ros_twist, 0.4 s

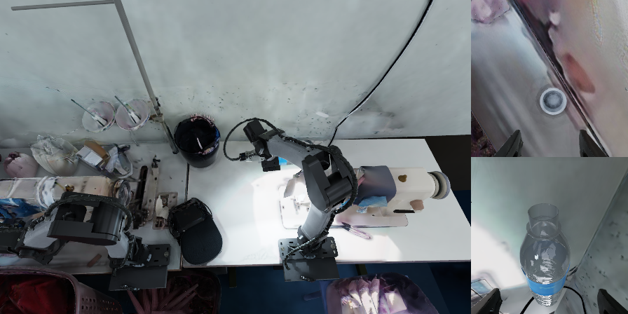R 342 -200 83, 39 -32 -86, 92 5 40, 87. L 39 565 52, 21 36 -91, 85 -52 -1, 54. Camera -192 -27 924, 54 -3 -84, -5 -100 0

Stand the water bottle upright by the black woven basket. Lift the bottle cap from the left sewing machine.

right_twist: {linear: {x: 0.031, y: -0.040, z: -0.088}, angular: {x: 0.00, y: 0.00, z: 0.00}}
right_gripper: {position: 0.086}
left_twist: {linear: {x: 0.029, y: 0.034, z: -0.075}, angular: {x: -0.01, y: 0.00, z: 0.00}}
left_gripper: {position: 0.053}
